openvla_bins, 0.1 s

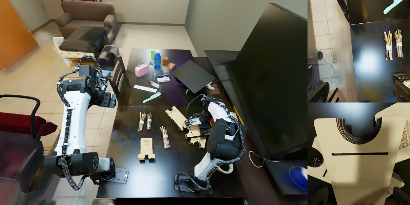R 297 165 806, -3 65 76, -14 -75 64, 93. L -251 3 642, 3 25 97, 100 9 -5, 94. Camera 798, 3 -64 -77

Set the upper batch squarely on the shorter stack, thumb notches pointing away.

128 128 129 128 128 128 255 128 128 128 128 128 128 255
